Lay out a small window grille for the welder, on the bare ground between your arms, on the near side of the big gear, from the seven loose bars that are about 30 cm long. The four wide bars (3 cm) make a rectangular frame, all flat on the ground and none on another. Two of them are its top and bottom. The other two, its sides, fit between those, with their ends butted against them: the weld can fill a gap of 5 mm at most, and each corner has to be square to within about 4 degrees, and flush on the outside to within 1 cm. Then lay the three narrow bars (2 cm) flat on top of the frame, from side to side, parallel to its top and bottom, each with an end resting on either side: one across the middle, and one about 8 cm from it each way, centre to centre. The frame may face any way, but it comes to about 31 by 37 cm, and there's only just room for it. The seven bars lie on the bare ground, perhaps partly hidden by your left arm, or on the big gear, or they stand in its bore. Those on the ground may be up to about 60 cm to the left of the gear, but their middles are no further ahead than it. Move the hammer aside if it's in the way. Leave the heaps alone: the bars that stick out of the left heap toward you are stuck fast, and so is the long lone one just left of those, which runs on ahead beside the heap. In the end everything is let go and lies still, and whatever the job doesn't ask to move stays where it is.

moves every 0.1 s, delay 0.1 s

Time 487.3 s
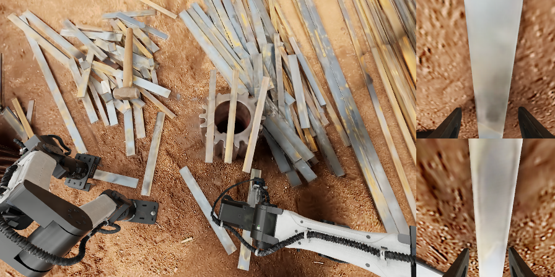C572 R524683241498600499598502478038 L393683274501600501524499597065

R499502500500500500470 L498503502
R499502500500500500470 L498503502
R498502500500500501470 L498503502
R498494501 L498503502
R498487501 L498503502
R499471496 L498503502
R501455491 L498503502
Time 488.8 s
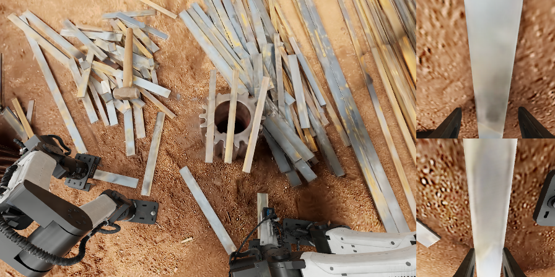C572 R533676220502600500600498492031 L393683274501600501524499597065

R491513493498505505490 L498503502
R491510495498504504490 L498503502
R492506495498503503490 L498503502
R494503496498503503490 L498503502
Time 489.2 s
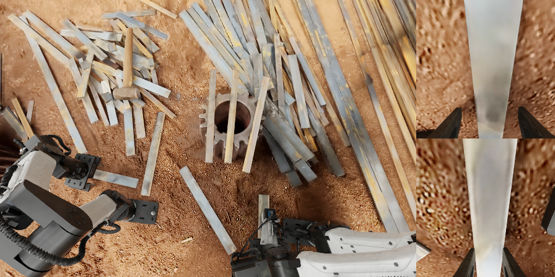C572 R533681220501600500599499489031 L393683274501600501524499597065

R495501496498503503490 L498503502
R497500496498503502490 L498503502
R497499497498503501490 L498503502
R497498497498503501490 L498503502
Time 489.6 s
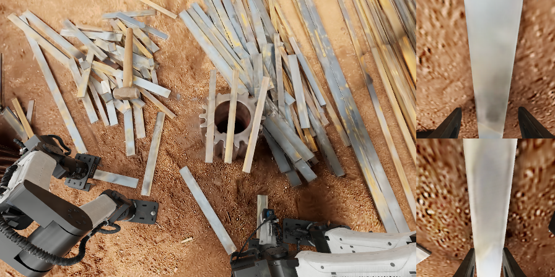C572 R532682219500600500599500489031 L393683274501600501524499597065

R498498496498503501490 L498503502
R498498496 L498503502
R498498496 L498503502
R498498497 L498503502
R498498497 L498503502
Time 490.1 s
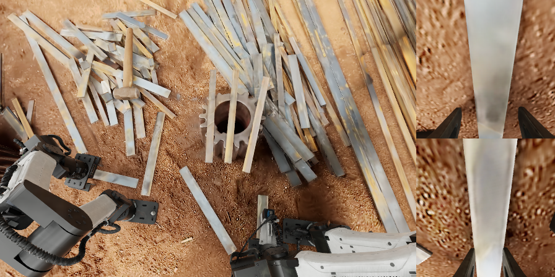C572 R532682219499600500599501487031 L393683274501600501524499597065

R498498497 L498503502
R498498497 L498503502
R498498498 L498503502
R498498499 L498503502
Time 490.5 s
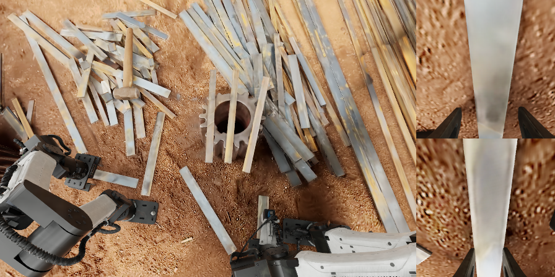C572 R532682219499600499599500486031 L393683274501600501524499597064

R498498499 L498503502
R498498499 L498503502
R498498500 L498503502
R498498500 L498503502
R498498500 L498503502
R498498500 L498503502
R498498500 L498503502
R498498500 L498503502
R498498499 L498503502
L498503502
L498503502
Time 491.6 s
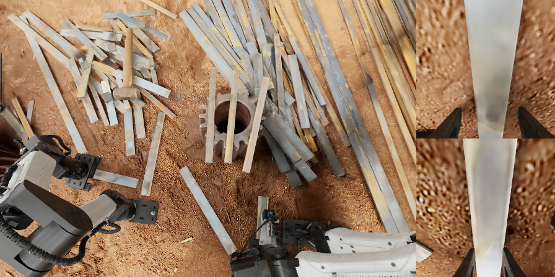C572 R531682219499600498599501486031 L393683274501600501524499597064

L498503502
L498503502
R502500501501500499490 L498503502
R504500503502500498490 L498503502
R504500502502500498534 L498503502
R504500502502500498534 L498503502
R505501503502500498528 L498503502
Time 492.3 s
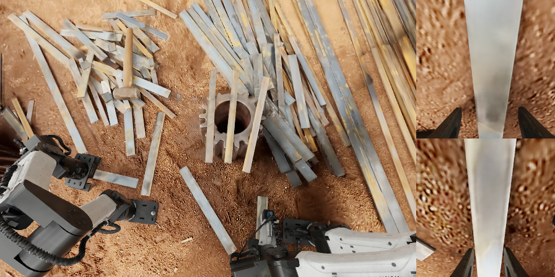C572 R531681218498600498599502486049 L393683274501600501524499597064

R509504504502499497500 L498503502
R510500504502500496500 L498503502
R511495504502500496500 L498503502
R507480506503498495500 L498503502
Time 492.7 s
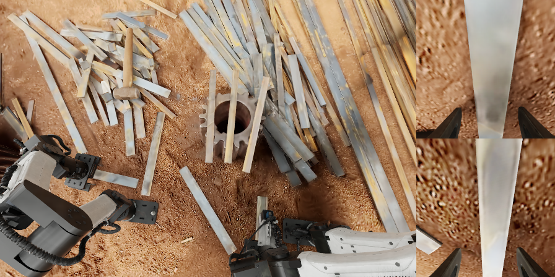C572 R530680218496600497599504486063 L393683274501600501524499597064

R503467508503497495500 L498503502
R485462520503488495500 L498503502
R472465533504479493500 L498503502
R461476544504471491500 L498503502
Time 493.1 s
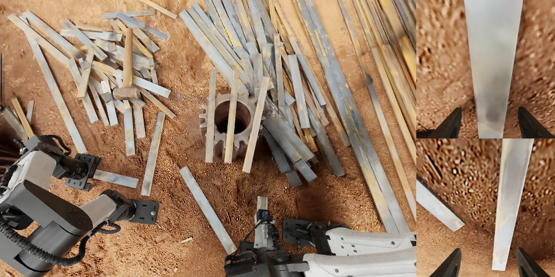C572 R522668220491600497599508489063 L393683274501600501524499597064

R456488545504463489500 L498503502
R454496546504459490500 L498503502
R453498546503457491500 L498503502
R460501540502461492500 L498503502
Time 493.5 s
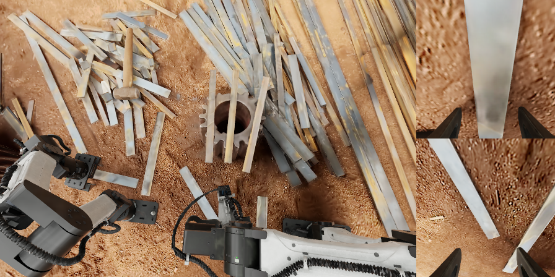C572 R502660235493600499599507515063 L393683274501600501524499597064

R468504534501465492500 L498503502
R482508524501472491500 L498503502
R491510517500478491500 L498503502
R501512509500486491500 L498503502
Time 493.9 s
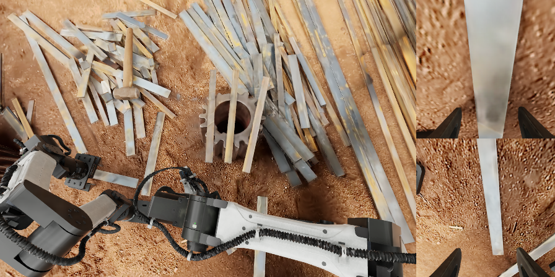C572 R488657246493600500590507543063 L393683274501600501524499597064

R507513505499491492500 L498503502
R509513502499495492500 L498503502
R508513502499497492500 L498503502
R507513502499498493500 L498503502
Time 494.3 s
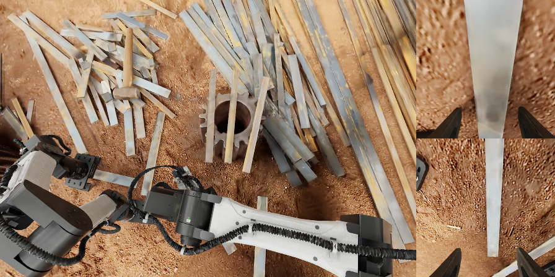C572 R487657247494600499586505551063 L393683274501600501524499597064

R506513502499498493500 L498503502
R506512502500499494500 L498503502
R505508501500500496500 L498503502
R503504501 L498503502
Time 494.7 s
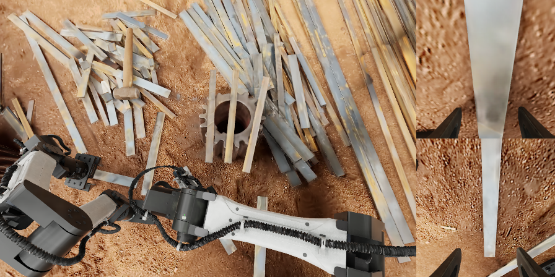C572 R488659248499600498585502552063 L393683274501600501524499597064

R503502501 L498503502
R503502501 L498503502
R502502501 L498503502
R502502501 L498503502
R502502501 L498503501
R502502501 L498503502
R502502500 L498503502
R502502500 L498503502
R501502500 L498503502
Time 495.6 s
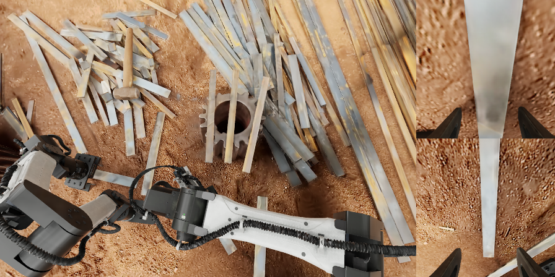C572 R488660248500600499585501552063 L393683274501600501524499597064

L498503502
L498503502
L498503502
R494507501500500503500 L498503502
R488514502501500506500 L498503502
R487525503501500506500 L498503502
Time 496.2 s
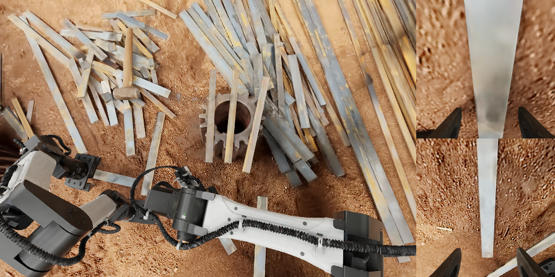C572 R490661248501600499585500552063 L393683274501600501524499597064

R484531503501500507500 L498503502
R485534503501500506500 L498503502
R487534503501500506500 L498503502
R487529503501500506500 L498503502
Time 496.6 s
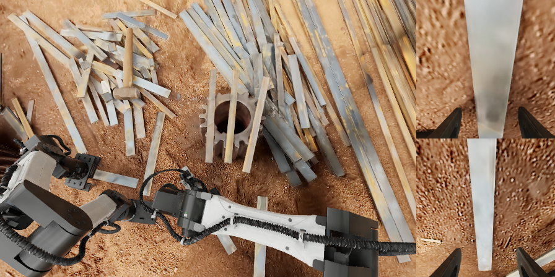C572 R491672247504600498585498552063 L393683274501600501524499597064

R487524503501500506500 L498503502
R485516504501500506500 L498503502
R485512503501500507500 L498503502
R486508503501500507500 L498503502
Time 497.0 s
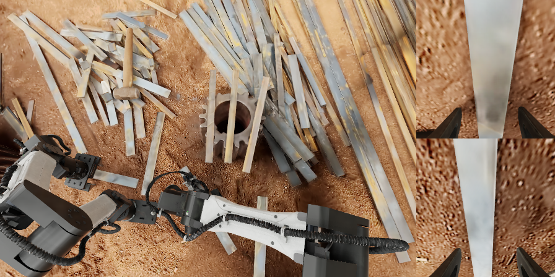C572 R492680247505600498585497552063 L393683274501600501524499597064

R487507502501500506500 L498503502
R487506502501500505500 L498503502
R488507502500500505500 L498503502
R490506502500500505500 L498503502
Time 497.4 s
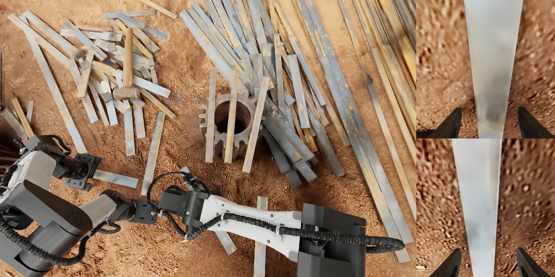C572 R491682248504600498586498552063 L393683274501600501524499597064

R491505502500500505500 L498503502
R489502502500500505500 L498503502
R488501501500499505500 L498503502
R488500501500499505500 L498503502
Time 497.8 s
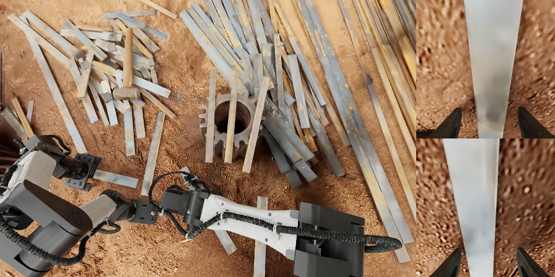C572 R492684248504600498586497552063 L393683274501600501524499597064

R488500501500499505500 L498503502
R488500501500499505500 L498503502
R489500501500499505500 L498503502
R490500501500500504500 L498503502
R491500500500500504500 L498503502
R495500500 L498503502
R498499499 L498503502
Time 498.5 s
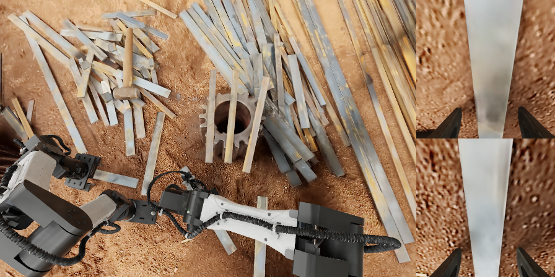C572 R489684248500600499585500552063 L393683274501600501524499597064

L498503502
L498503502
L498503502
L498503502
R500499499500500500460 L498503502
R500499499500500500460 L498503502
R500499499500500500460 L498503502
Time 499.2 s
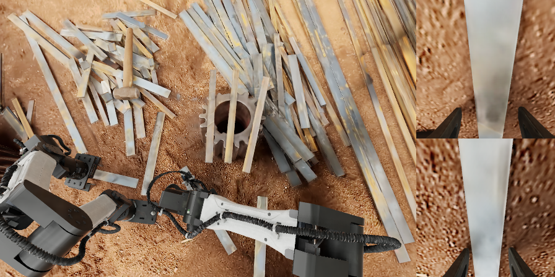C572 R489684248500600499585500552038 L393683274501600501524499597064

R501500499500500500470 L498503502
R501500499500500499470 L498503502
R501500500500500499470 L498503502
R500492500 L498503502
R500485500 L498503502
R502469500500498499490 L498503502
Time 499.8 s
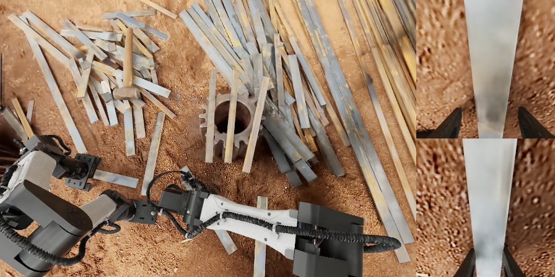C572 R489684248500600499585501552030 L393683274501600501524499597064

R504453501501496499490 L498503502
R510442503504485498490 L498503502
R517436504507475497490 L498503502
R523441508511467496490 L498503502
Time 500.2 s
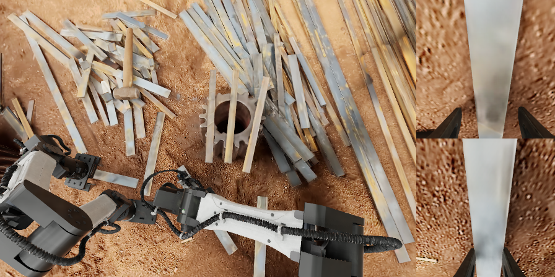C572 R488677249502600499582499557030 L393683274501600501524499597064

R526449511513463494490 L498503502
R526462513515460493490 L498503502
R525471515516459493490 L498503502
R523479520516458494490 L498503502
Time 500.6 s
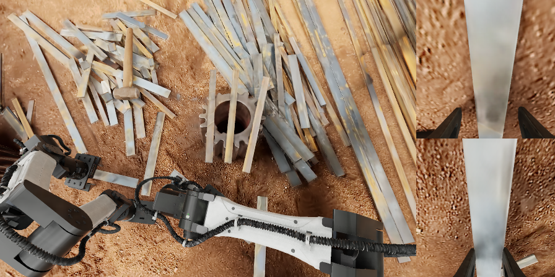C572 R493668251506600508560490580030 L393683274501600501524499597064

R525487523517458493490 L498503502
R519502532515464495490 L498503502
R511513540514470498490 L498503502
R503516541511481502490 L498503502
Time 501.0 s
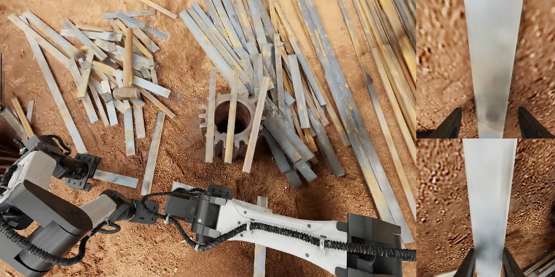C572 R500671254510598518525480595030 L393683274501600501524499597064

R498514540510488505490 L498503502
R492510530509493506490 L498503502
R491510522508495505490 L498503502
R492508516508496504490 L498503502
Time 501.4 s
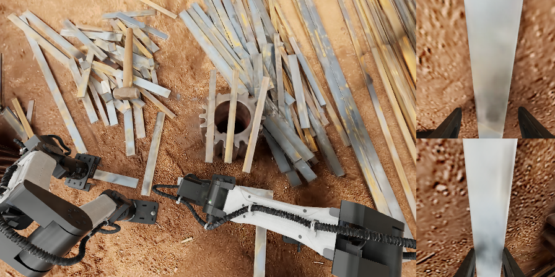C572 R502678263508597522515477596030 L393683274501600501524499597064

R496507513507497502490 L498503502
R498503512506498501490 L498503502
R499500511506499501490 L498503502
R499498511506500501490 L498503502
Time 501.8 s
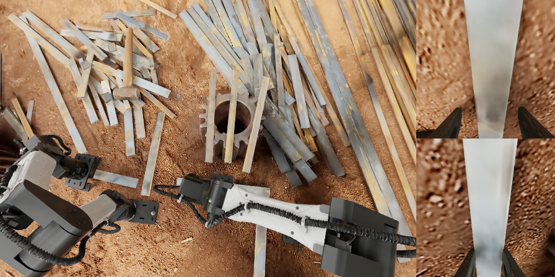C572 R501682263506597523513476596030 L393683274501600501524499597064

R500496510506500501490 L498503502
R501495510506500501490 L498503502
R501495510506500501490 L498503501
R502495509506500500490 L498503502
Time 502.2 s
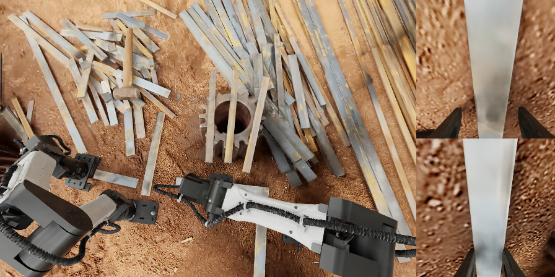C572 R501682264505597524513476596030 L393683274501600501524499597064

R501495508505500500490 L498503502
R501495506504500501490 L498503502
R500495504 L498503502
R499496502 L498503502
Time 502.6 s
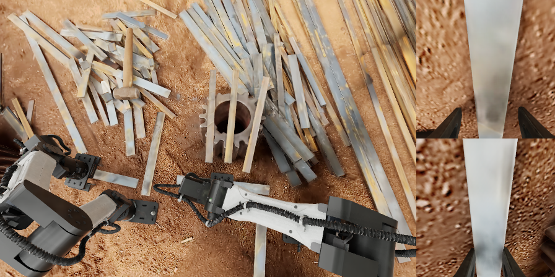C572 R501682266506596527513472595030 L393683274501600501524499597064

R500495501 L498503502
R500495501 L498503502
R500496500 L498503502
R499496500 L498503502
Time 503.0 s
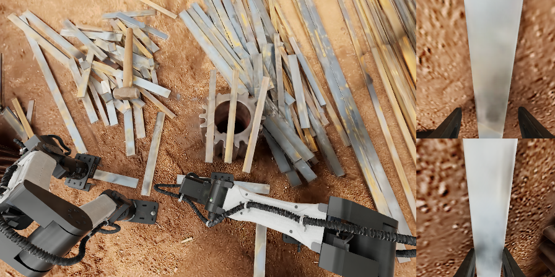C572 R502682266506596528513471595030 L393683274501600501524499597064

R498497499 L498503502
R499498499 L498503502
L498503502
L498503502
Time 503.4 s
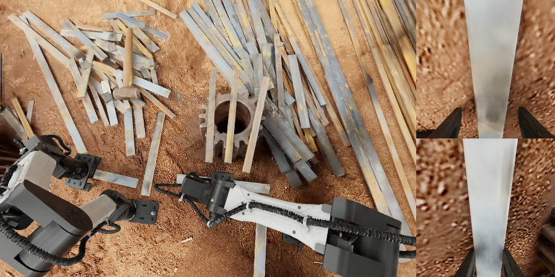C572 R501681266505596529513471595030 L393683274501600501524499597064

L498503502
L498503502
L498503501
R499500498 L498502502
R498500498499499500490 L498501502
R498500498499499500534 L498501501501500501460
R498500499499500500534 L498501502501500501460
R498500499499499500529 L498501502501500500460
R498503499 L499501501500500500469
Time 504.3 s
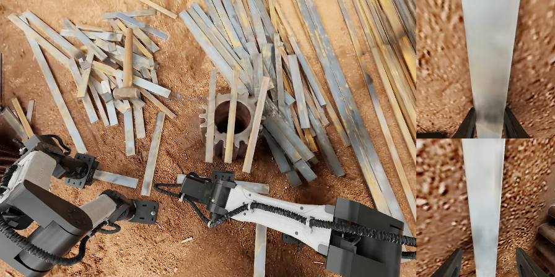C572 R501680266504596529513471595062 L392683274500600502523498597031

R498498497 L499501501500500500469
R498493494 L499501501500500500469
R497480484499500499491 L498493500
R499468473498499498491 L497486500
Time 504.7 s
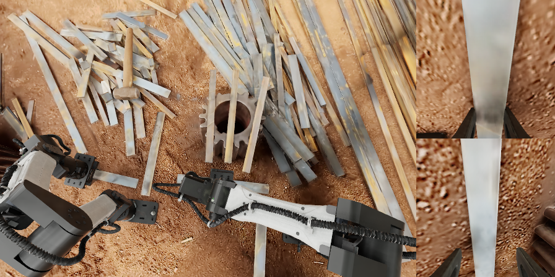C572 R500679267503596529513470595061 L392683274500600502523498597031

R501447466498505500494 L504470502500501500490
R505432466497513501500 L510454504500503500490
R511427489495527503500 L529441507500510501490
R517430509492539504500 L546437509499516502490
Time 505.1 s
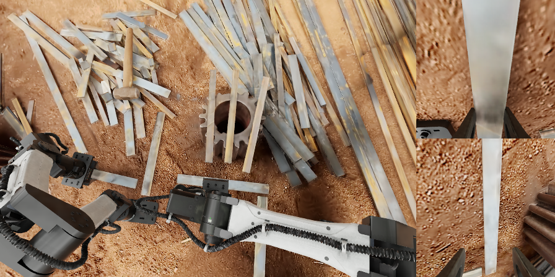C572 R494661259496595530517471594054 L393678275501600501525499597031

R524445530489546505500 L565446500496522500490
R527458540487550505500 L574456490493523499490
R528474545485549506500 L575466478492525499490
R524484545484548507500 L573470472493526501490
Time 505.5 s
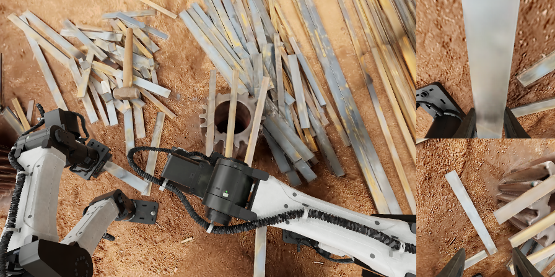C572 R497637273492595529559481579054 L413664279499600501555500584031

R523493547484547509500 L568474466495526501490
R520495548484546511500 L564477462497526501490
R519495548485546513500 L556484453498525500490
R517495549486546515500 L551490447499525499490
